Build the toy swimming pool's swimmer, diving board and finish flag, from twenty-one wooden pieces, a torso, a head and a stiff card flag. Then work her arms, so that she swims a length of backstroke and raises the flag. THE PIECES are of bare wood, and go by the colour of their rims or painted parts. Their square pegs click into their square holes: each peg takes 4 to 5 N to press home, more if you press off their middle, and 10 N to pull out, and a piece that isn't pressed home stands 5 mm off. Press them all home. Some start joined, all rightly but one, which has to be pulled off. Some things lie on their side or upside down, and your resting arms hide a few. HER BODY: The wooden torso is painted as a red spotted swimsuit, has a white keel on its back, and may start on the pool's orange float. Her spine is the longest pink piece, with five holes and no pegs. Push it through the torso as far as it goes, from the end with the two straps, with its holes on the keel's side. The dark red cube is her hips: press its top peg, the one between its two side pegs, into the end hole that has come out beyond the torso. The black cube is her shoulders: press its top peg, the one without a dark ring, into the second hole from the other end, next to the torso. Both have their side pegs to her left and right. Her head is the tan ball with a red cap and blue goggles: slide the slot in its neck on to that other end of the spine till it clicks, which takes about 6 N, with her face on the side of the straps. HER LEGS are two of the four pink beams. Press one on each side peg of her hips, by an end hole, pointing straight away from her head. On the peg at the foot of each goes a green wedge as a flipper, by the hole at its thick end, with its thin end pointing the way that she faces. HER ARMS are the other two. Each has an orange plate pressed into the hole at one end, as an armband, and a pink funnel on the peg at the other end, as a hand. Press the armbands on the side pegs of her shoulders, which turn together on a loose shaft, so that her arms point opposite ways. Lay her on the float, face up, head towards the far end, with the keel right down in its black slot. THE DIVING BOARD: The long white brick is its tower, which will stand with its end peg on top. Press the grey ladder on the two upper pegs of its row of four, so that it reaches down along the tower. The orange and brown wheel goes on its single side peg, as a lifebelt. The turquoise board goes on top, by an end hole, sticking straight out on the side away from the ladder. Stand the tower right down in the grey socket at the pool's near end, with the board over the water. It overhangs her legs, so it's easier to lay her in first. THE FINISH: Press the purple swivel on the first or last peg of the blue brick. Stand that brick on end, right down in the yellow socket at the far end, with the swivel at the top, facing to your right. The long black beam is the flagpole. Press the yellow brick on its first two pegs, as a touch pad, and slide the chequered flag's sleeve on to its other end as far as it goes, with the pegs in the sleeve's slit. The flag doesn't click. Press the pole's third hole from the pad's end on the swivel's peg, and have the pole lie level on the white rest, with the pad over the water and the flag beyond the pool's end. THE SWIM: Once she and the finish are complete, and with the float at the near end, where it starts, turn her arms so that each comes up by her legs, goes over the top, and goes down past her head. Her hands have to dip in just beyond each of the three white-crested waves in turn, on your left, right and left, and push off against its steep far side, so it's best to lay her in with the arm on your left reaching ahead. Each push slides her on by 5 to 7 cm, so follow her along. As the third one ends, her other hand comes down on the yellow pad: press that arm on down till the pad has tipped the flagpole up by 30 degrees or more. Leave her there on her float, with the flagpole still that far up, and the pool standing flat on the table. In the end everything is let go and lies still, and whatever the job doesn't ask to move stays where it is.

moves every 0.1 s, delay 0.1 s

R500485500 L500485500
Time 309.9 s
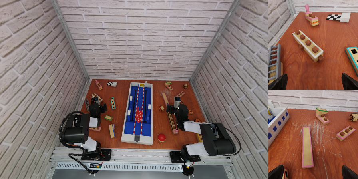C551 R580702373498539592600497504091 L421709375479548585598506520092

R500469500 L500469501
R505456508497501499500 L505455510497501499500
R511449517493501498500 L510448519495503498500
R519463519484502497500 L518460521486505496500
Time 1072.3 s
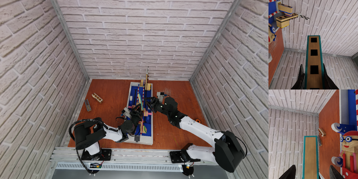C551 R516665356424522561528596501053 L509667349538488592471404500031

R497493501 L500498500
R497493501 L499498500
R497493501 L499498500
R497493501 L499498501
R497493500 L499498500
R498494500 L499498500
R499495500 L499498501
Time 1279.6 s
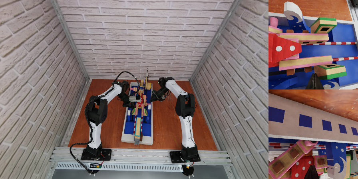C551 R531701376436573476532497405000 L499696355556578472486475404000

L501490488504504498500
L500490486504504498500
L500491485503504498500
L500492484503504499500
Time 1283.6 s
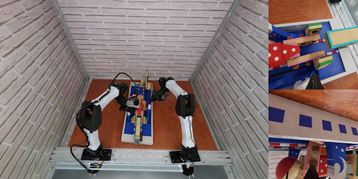C551 R531701376436573476532497405000 L495686342553578467469482407000

L490496502
L490497502499501503500
L492499501499501503500
L493501499500502502500
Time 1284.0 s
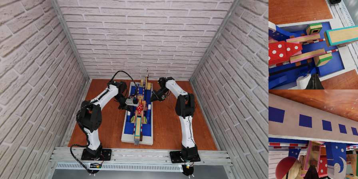C551 R531701376436573476532497405000 L494684343553578467469482407000

L494502498
L494502498
L494502499
L494503499
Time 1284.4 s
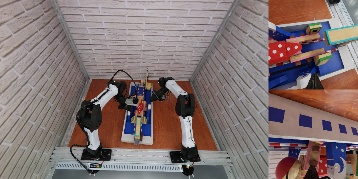C551 R531701376436573476532497405000 L493684343553578467468482407000

L495503499
L495503499
L495503499
L495503499
L495503499
L495503499
L495502499
L496502499
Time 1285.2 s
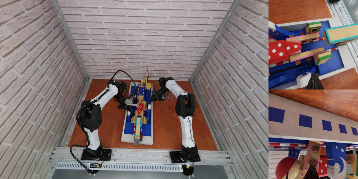C551 R531701376436573476532497405000 L493684343552579467468482407000

L498501499
hold
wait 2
R492486498 L499489512502499500500
R485471497 L499477525505497499500
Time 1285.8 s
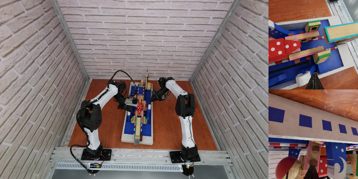C551 R531701376436573476532497405000 L492684343551579466468481407000

R480462490 L498472537508496498500
R480461481496501499500 L497474538508496498500
R483465473493501497500 L496480536507497498500
R489466478495502498500 L497488525504498499500
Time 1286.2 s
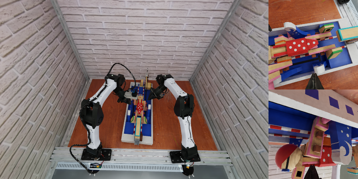C551 R525693374437573474534496406000 L492675357556580478472493404000

R495470473495504497500 L497492527505498499500
R501476465493505495500 L498493531506497499500
R503480458491505493500 L498493540508497498500
R502485460493504493500 L498497542509496498500
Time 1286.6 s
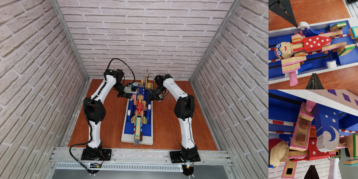C551 R524688365439573469531487406000 L492672368558580485475500403000

R502491463495504494500 L497501539508496499500
R503494473497504496500 L498503527506497499500
R502493479500504497500 L500504524506498499500
R500491483502503498500 L500504522506498499500
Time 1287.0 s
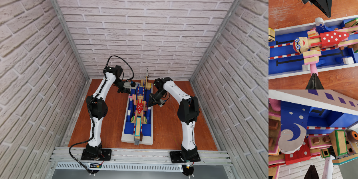C551 R525689355443574465528478407000 L491674377559580491478505403000

R499491485502502499500 L501503522507498499500
R498489485 L501504521507498499500
R498489487 L501504520506498499500
R499490487 L502504518505498499500
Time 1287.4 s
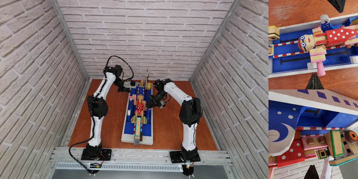C551 R524689351443575465528478407000 L491675381559581495479509403000

R498489488 L501504517505498499500
R498489489 L501504516505498499500
R498489490 L501502514505498499500
R499489491 L501503513504498499500
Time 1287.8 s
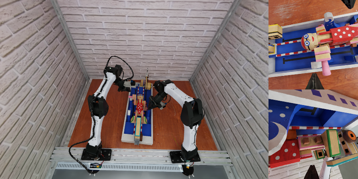C551 R524688349444575466528478406000 L491676384559580497479512403000

R499489491 L501505512503498499500
R499489490 L501506512503498499500
R499489490 L501507512502498499500
R499490491 L501506510
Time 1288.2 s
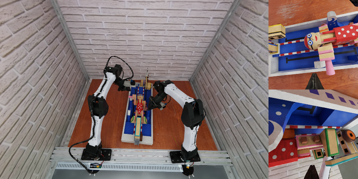C551 R523687348444575466527478406000 L491676386560580499480514403000

R499490493 L501506508
R500491494 L501503507
R500491494 L501501507
R500491494 L501501507
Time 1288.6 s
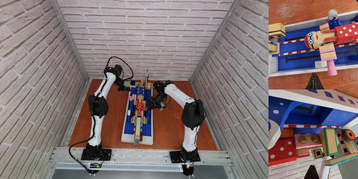C551 R523687347444575466527478406000 L491677386560580499480513403000

R500491494 L501501507
R500491494 L501501507
R500492495 L501501506
R499495498 L501501506
L501501506
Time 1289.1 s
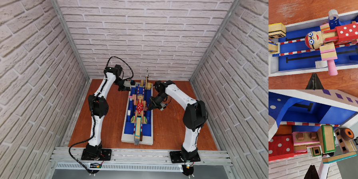C551 R523684346443575468527480406000 L491677387560580499480514403000

L501501504
L501501504
L501501504
L501501504
L501501504
L501501504
L501501503
L501501502
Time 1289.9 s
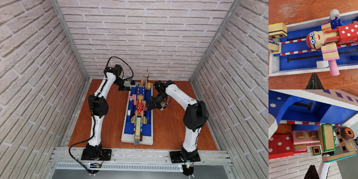C551 R523684346443576468527480406000 L491677388560580500481515403000

hold
hold
hold
L508511500
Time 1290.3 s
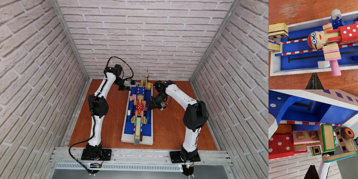C551 R523684346443576468527480406000 L491677388560580501481515403000

L515521500
L522527500
L527522501503501499500
L522505497506501498500
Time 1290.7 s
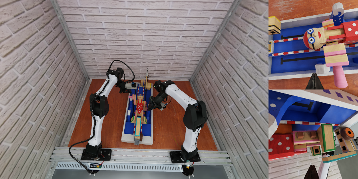C551 R523684346443576468527480406000 L495689387559581496482509402000

L513492492507500498500
L504478484507500498500
L502465479509501496500
L501464475509502496500
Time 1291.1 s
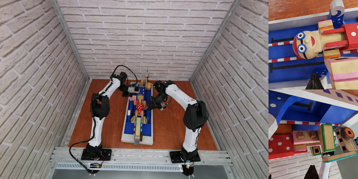C551 R523684346443576468527480406000 L497692382559581496481508402000

L500471473508503495500
L502479473507503495500
L504485473506504495500
L506487476507504494500
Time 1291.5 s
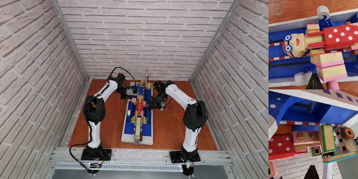C551 R523685346443575468527480406000 L494690373560580497481510402000

L507487478507505493500
L507489479507505492500
L507491481507505492500
L507494481507505492500
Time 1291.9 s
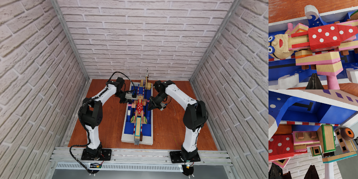C551 R523685346443575468527480406000 L494693366561579496480511403000

L507494483507506492500
L508496485508506492500
L508497487508506492500
L508499489508506492500
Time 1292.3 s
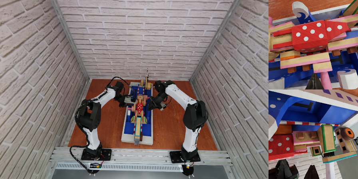C551 R523685346443575468527480406000 L493698361563577495478512403000

L508499492508506492500
L509499496508506492500
L509500499508506492500
L508500502507505492500
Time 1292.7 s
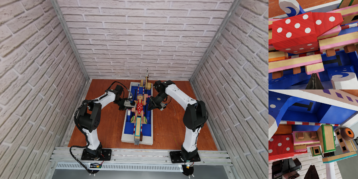C551 R523685346443575468527480406000 L493703358565576495476514404000

L508503503506505492500
L507506504505505492500
L507508505504506492500
L506508506504505493500
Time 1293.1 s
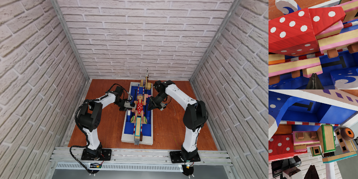C551 R523685346443575468527480406000 L494707359568573495474518405000

L505507507503505493500
L506504507503505493500
L505503507503505493500
L506497506504505494500
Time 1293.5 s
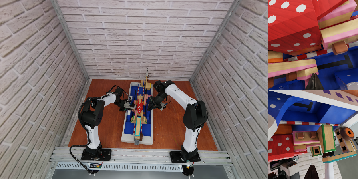C551 R523685346443575468527480406000 L494712361570571493472519406000

L506491506504504495500
L498484504504503496500
L491477502503502496500
L482467500503502496500
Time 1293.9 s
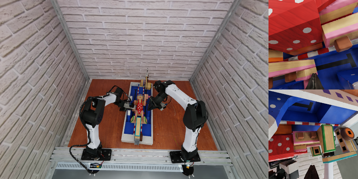C551 R523685346443575468527480406000 L493712362571570493471521407000

L476458497503502497500
L483461495503503497500
L493467495503503497500
L502476493503504496500
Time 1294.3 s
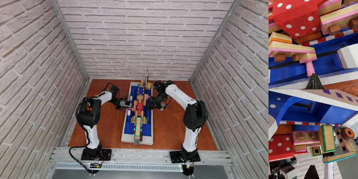C551 R523685346443575468527480406000 L486706363571570495472521406000

L504481494502504496500
L505481496503503496500
L505481496503503496500
L506481497503502496500
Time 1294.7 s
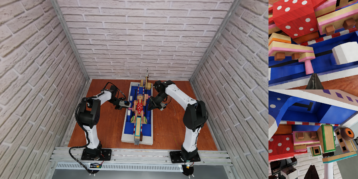C551 R523685346443575468527480406000 L486706362571570494471520406000

L505481498503502496500
L505481498503502496500
L505481498503502496500
L506481497503502496500
L506481497503502496500
L505483498503502497500
L504485499502502497500
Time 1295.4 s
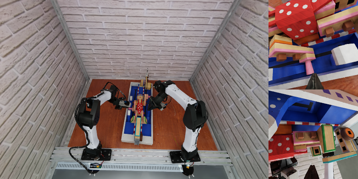C551 R523685346443575468527480406000 L486705362572570494471521407000

L504487499502502497500
L504487499503502497500
L504487499503502497500
L504488499502502498500
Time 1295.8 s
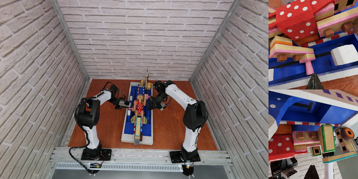C551 R523685346443575468527480406000 L486704362572569493471521407000

L504488499502502498500
L504488499502501498500
L504488500503501498500
L504488500503501497500
L504488500503502497500
L504488500503502498500
L504488500503501498500
R500502498498501503500 L504488500503501498500
R500505497497503506500 L504488500503501498500
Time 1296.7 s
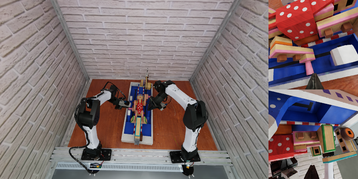C551 R523685346443575468527480406000 L486704362572569493471521407000

R500506497497504507500 L504488500503501498500
R498503499499503507500 L504488500503501498500
R495497502502502506500 L503489500502501498500
R495495503503502504500 L503492500502501498500
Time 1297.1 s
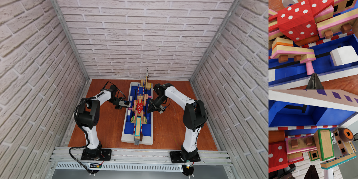C551 R522689343439571464527475407000 L486703362572569494471522407000

R495496501503502503500 L503492500
R496498500503502502500 L503492500
R495498499503502502500 L503492500
R493496499503501502500 L503492500
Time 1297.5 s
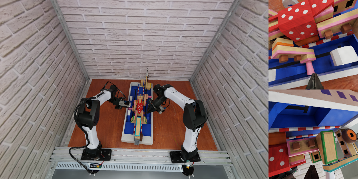C551 R521692343439571465526475407000 L486703362572569494471522407000

R494494499503501503500 L503492500
R494493499503501503500 L503493500
R494495498503501502500 L503494500
R493495498503501502500 L502496500
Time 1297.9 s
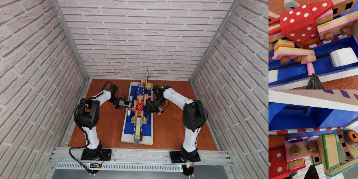C551 R519694343438570465526475407000 L486702362573568494471523407000

R493495498503501502500 L501498500
R493495498503502502500
R493495499504502502500
R493495498504501503500
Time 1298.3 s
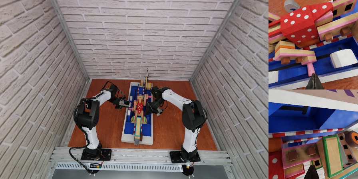C551 R517696341439570464525474407000 L487702362573568494471523407000

R494492500504501503500
R496490498504501503500
R497488496504501503500
R498487493504501503500
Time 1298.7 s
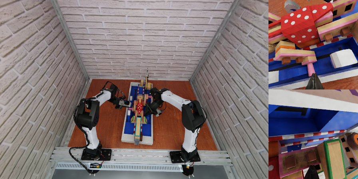C551 R516698340439570464525475407000 L487701362573568494471524407000

R498485492504501503500
R498485495504501503500
R498486495504500502500
R498487494505499501500
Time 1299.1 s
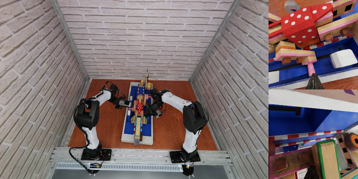C551 R516697338439571465525475407000 L487701362573568494471524407000

R498488492505498500500
R499488491505498500500
R501489491505497499500
R502490490505497498500
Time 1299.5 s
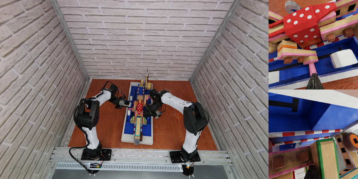C551 R514697335440571464528476407000 L487701362573568494471524408000

R502490490505497497500
R503490489505497497500
R504491488505497497500
R505491488504497497500
